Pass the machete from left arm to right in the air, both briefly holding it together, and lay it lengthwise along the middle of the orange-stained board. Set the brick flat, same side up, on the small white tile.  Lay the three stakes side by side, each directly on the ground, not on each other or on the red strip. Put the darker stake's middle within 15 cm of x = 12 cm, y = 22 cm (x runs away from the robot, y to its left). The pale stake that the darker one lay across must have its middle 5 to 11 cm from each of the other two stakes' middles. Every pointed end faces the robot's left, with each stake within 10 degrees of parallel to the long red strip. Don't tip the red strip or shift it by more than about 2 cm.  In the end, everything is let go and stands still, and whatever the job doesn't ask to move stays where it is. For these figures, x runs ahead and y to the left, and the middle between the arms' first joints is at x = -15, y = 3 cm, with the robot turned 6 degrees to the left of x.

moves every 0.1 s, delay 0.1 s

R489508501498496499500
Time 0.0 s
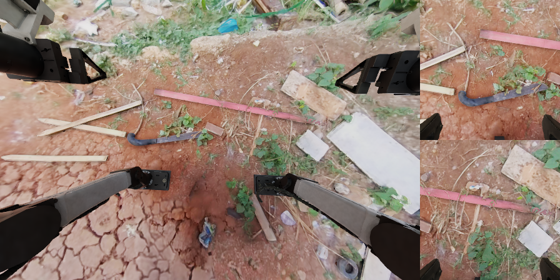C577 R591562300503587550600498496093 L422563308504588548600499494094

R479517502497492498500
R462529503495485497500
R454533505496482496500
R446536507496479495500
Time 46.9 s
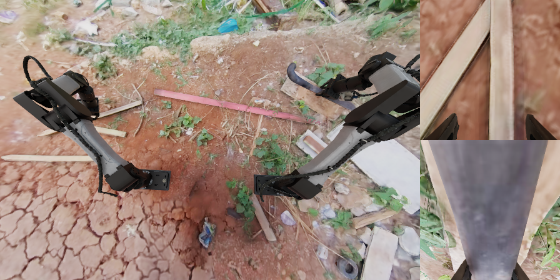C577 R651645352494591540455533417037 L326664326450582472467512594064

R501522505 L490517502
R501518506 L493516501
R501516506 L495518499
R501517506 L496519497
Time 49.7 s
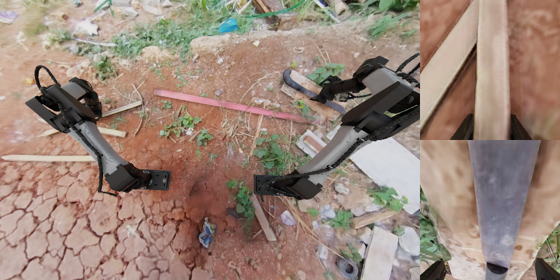C577 R650642354492589544455537418085 L324669325449581471468513594034

R479456456495501500500 L508451503503499502490
R473466446494501501500 L508443506504499504490
R468474441494501501500 L505437510505499507490
R468475443495501500500 L501434513507499510490
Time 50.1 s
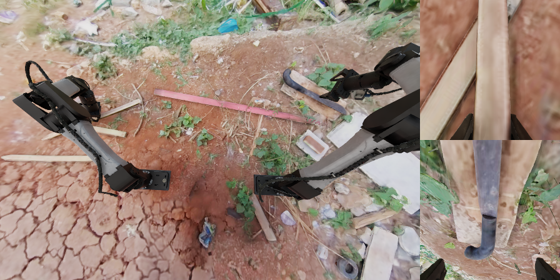C577 R642626340492590543455535418085 L329662321456584468468519593034

R473477452497500498500 L500443514506500511490
R477481459497500498500 L501454514506500510490
R487499473497500498500 L498476514505500510490
R495516482496500499500 L495492512505500510490
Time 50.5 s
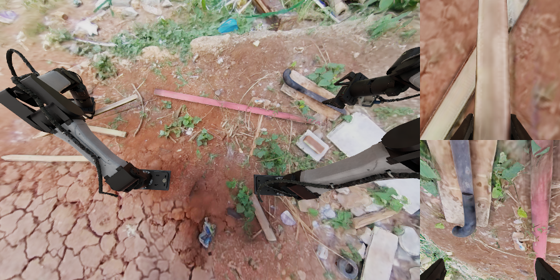C577 R633615329493589544455537419085 L331654321455584469468517593034

R500523488495501500500 L492492512505499510490
R501521490495501500500 L489487515506499511490
R501517491495501500500 L488483517506500511490
R501517491495501500500 L488483516506500511490
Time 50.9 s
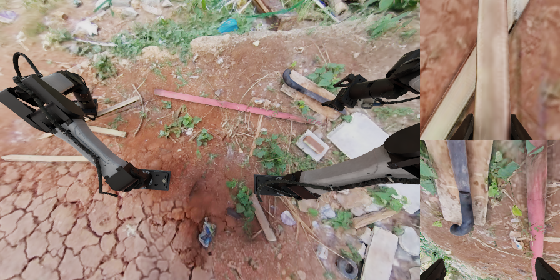C577 R633617328493589545455537419085 L332656321456584469468517593034

R500517490495501500500 L488483516505500511490
R500517490495501500500 L489483515505500510490
R499517490494501501500 L489483514505500510490
R500516490495501501500 L489483515505500510490
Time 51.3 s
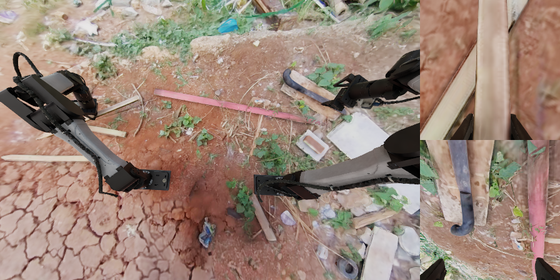C577 R633617328493589545455538419085 L332656321455584469468517593034

R500516490495501501500 L489483515505500510490
R500516490495501500500 L490483515505500510490
R499516490495501501500 L489483515505500510490
R499516490494500501500 L489483514505500510490
R499515490494500501500 L489483515505500510490
R499515490494501501500 L490483515505500510490
R499515490494501501500 L490483514505500510490
R499515490494501501500 L489483514505500510490
R499515490494501501500 L489483514505500510490
R500500500500500500500 L500500500500500500490
hold
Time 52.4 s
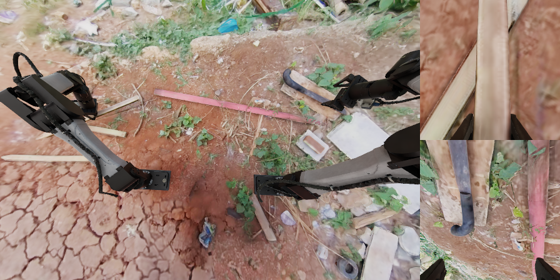C577 R634617328494589545456538419085 L332656321456584470468517593034

hold
L496497504500501504490
L494496505501501505490
L495497504500500504490
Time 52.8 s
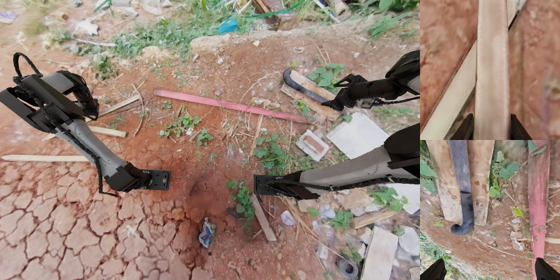C577 R633617329493589545456538419085 L334657320459586469469519593034

L498499501500500502490
L499500500500500500490
L498499501
L497499502
L494498502501500504490
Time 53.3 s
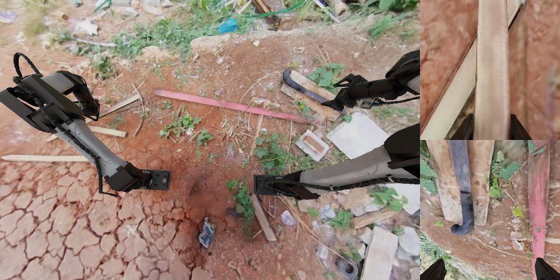C577 R633617329493589545456538419085 L336658320462587469469520593034

L493498503501500504490
L493497503501500504490
L493497503501500505490
L492497503501500505490
L492497503500500505490
L492497503501500505490
L492497503501500505490
L492497503501500505490
L492497503501500505490
L492497503501500505490
L493497503500500505490
L494497501500500504490
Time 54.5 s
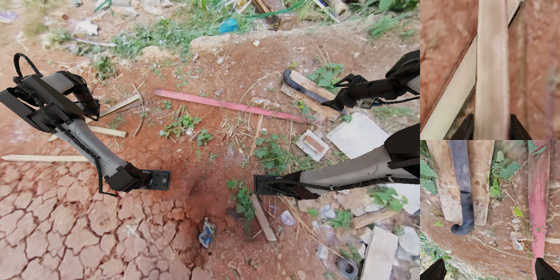C577 R633617329493589545456538419085 L336658320462587469469519593034

L495497500499500503490
L495497500499500503490
L496497500499500503490
L496497500499500503490
L496497500499500503490
L496497500499500503490
L496497500499500503490
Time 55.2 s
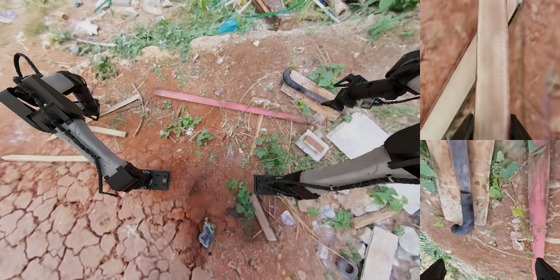C577 R633617329493589545456538419085 L335658320461587470469518593034

L496497500
L497498500
L498498501
hold
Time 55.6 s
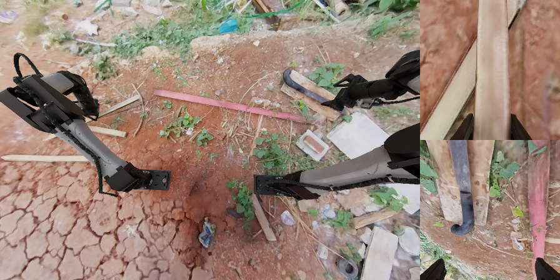C577 R633617329493589545456538419085 L334657320460586469469519593034

hold
hold
hold
hold
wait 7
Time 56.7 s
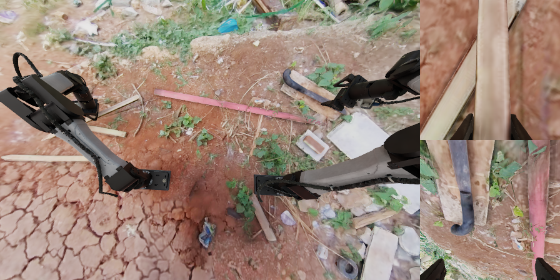C577 R633617329493589545456538419085 L334657320459586469469518593034

hold
L513494501500502500490
L525488501501503500490
L544479501501505501490
L557463509505508503490
L565453520509509505490
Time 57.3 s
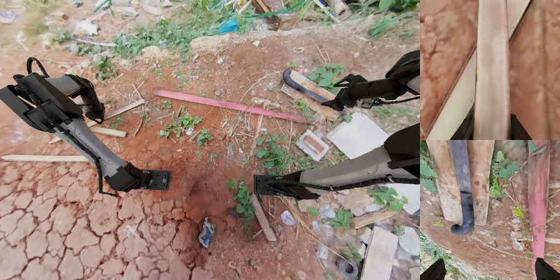C577 R633617329493589545456538419085 L343659316461585465472525593034

L568453522511509506490
L571465519511508506490
L574476511509507504490
L576484507508506504490
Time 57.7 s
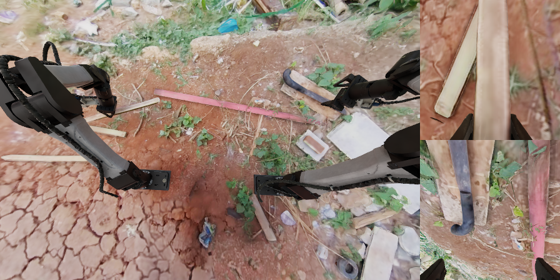C577 R633617329493589545456538419085 L370648322453585477486518597034

L576485506508506503490
L576484507508506504490
L576483506508505503490
L576484504507505503490
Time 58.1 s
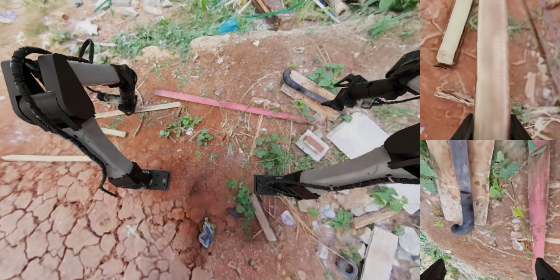C577 R633617329493589545456538419085 L393647324449585485496515599034

L576485499505504502490
L575485495504504502490
L575484493503504502490
L575485496503504502490
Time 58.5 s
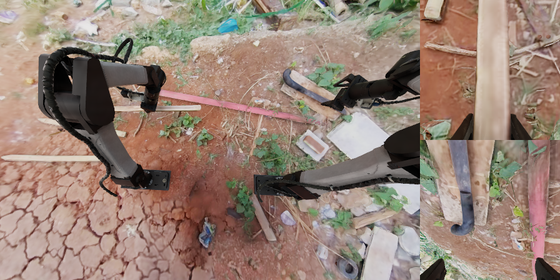C577 R633617329493589545456538419085 L419645327446584496507509599034

L575488497503503502490
L567506493501504503490
L558524487498505504490
L528540479495505507490
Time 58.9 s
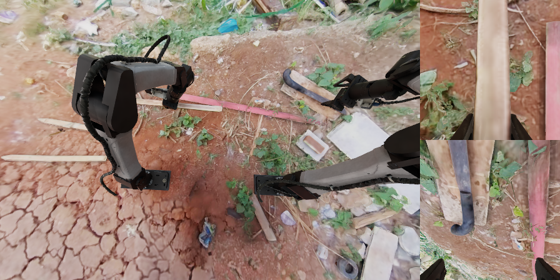C577 R633617329493589545456538419085 L446643331446584509517500599034

L504547477494504508490
L489542478495503508490
L482536480495501508490
L485530482495501508490
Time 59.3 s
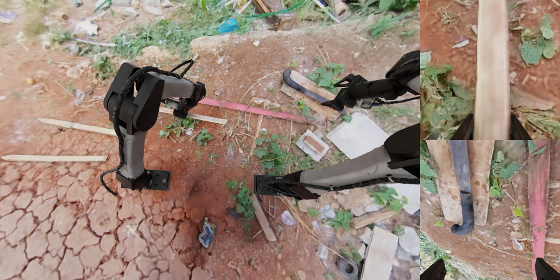C577 R633617329493589545456538419085 L450658325441580508523507597034

L487527483495501507490
L498514497500500500490
L508502511504499494490
L509495512504499493490
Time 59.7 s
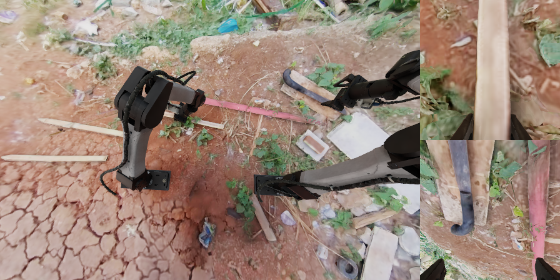C577 R633617329493589545456538419085 L449664325439579509523506597034

L507495508502499495490
L503496499499499496490
L500497495497499497490
L499497494497499498490
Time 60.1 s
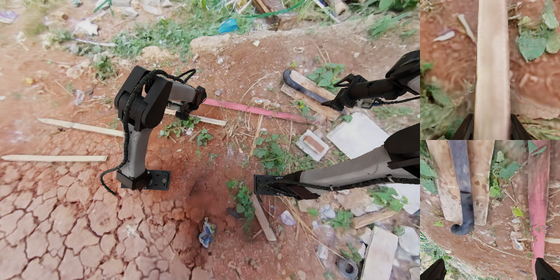C577 R633617329493589545456538419085 L451663328441580513523501597034

L499497494497499498490
L499497494497499498490
L500497494497499498490
L499497494497499498490
L499497494497499498490
L499496494497499498490
L499496494497499498490
L499496494497499498490
L499496494497499498490
L499499493497500499490
L499503493497500499490
L499506492
L499510491
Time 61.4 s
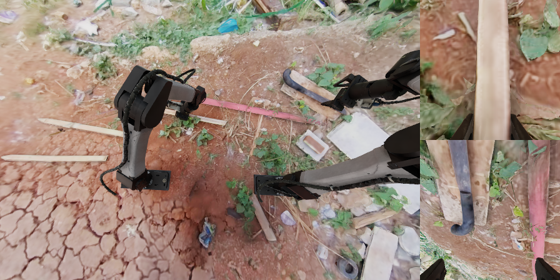C577 R633617329493589545456538419085 L452664328442581513523501597034

L498513489497499499490
L497516487496499499490
L496515485495500500529
L496513485495500500529
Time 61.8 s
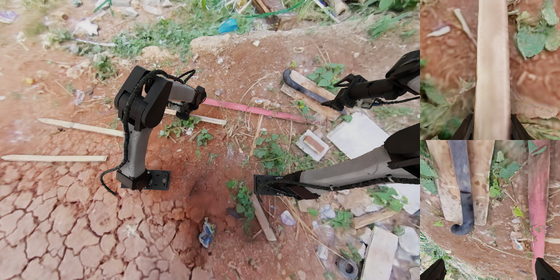C577 R633617329493589545456538419085 L452665329443581514523499597035

L497510486495500500526
L497510488495500500500
L498509488495500500500
L498509488495500500500
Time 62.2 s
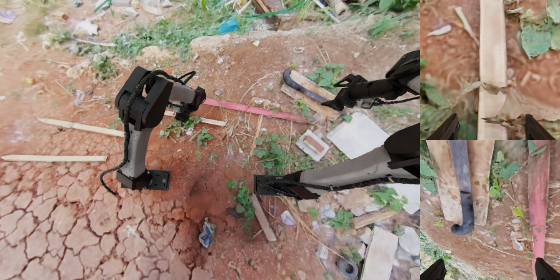C577 R633617329493589545456538419085 L452665328443581514523500597062

L498496488495500500500
L498483488495500500500
L494467489495500500500
L491452492496499499500
L480438495496499497500
L468432494495499497500
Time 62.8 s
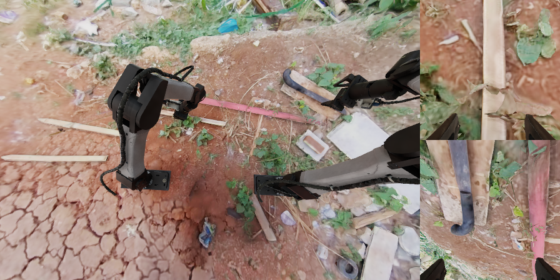C577 R633617329493589545456538419085 L451657329443581514522500597062

L449440488493500497500
L438451482491501498500
L429472477490502498500
L427487478491503497500
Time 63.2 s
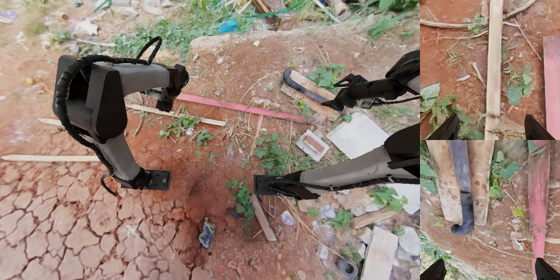C577 R633617329493589545456538419085 L434637329444582512518498598062

L428497480493505496500
L430500485496506495500
L433500491498507494500
L434500495500507493500
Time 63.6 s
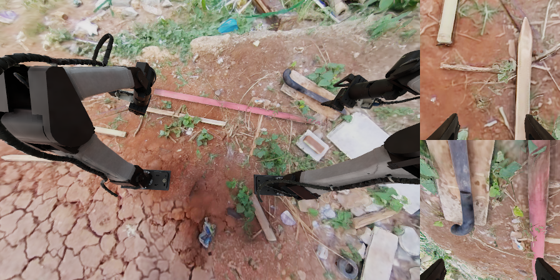C577 R633617329493589545456538419085 L407635322444583503514506599062

L434500496501508493500
L434501496501508493500
L434500496501509494500
L434500498501509494500
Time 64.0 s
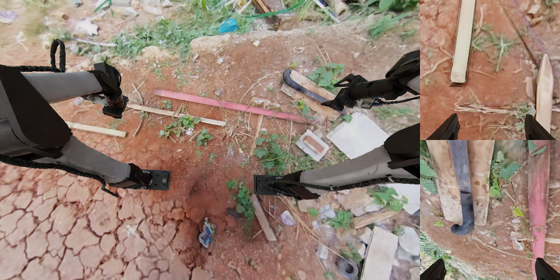C577 R633617329493589545456538419085 L382635317448585499512509599062

L433499501502509494500
L431500504503509495500
L431505503502509494500
L432508501501509494500
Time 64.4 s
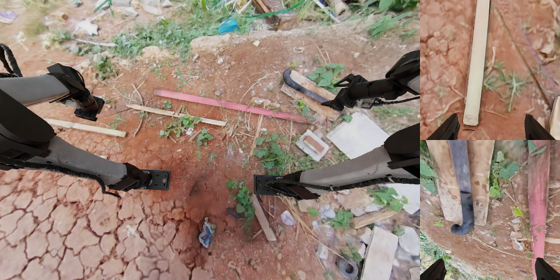C577 R633617329493589545456538419085 L357633313450586499512508599062

L431508501501509494500
L431508501501508494500
L436514500501508494500
L440520499501508493500
